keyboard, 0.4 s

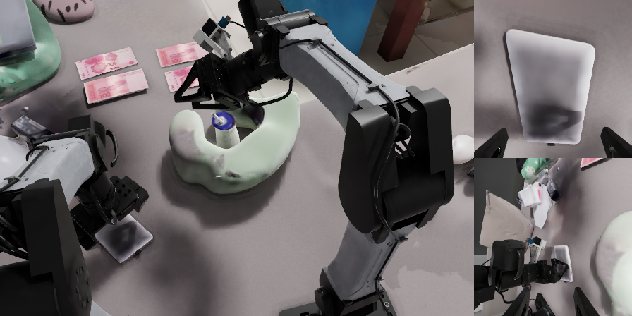R -83 489 469, -83 55 1, 51 77 38, 47. L -233 678 322, 0 100 2, 66 -1 75, 95. Camera 721, 0 82 58, 100 0 0

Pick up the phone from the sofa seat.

R> x1 L> f11
